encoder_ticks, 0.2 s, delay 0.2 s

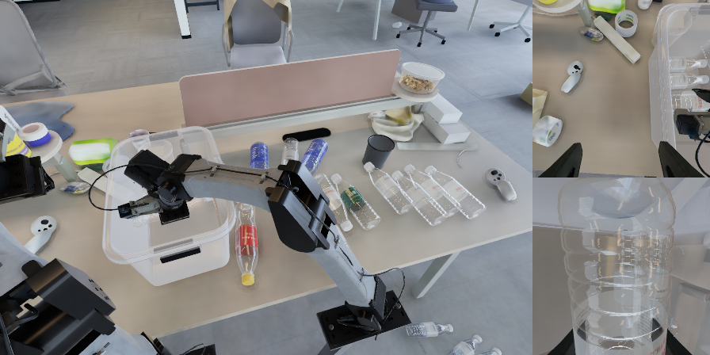R joints 52 128 115 -47 12 -51, 368 187 130, 46 26 -85, 86 10 50, 57. L joints 35 92 116 -85 17 28, 305 387 339, 54 3 -84, 6 -100 0, 70. Camera -115 45 719, 65 -18 -74, -26 -97 0
2639,3508,3356,1516,2182,1469,57,2451,3090,3364,1078,2242,2362,70

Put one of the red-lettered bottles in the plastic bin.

2613,3562,3246,1648,2122,1484,50,2451,3090,3364,1078,2242,2362,70
